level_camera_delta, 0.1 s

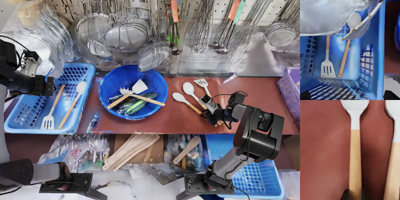R 297 799 453, -48 74 47, 68 -3 73, 17. L -395 519 397, -2 87 48, 100 3 0, 92. Camera 825, 1 83 56, 100 -2 0

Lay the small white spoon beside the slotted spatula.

R498504493496501501519 L500500500
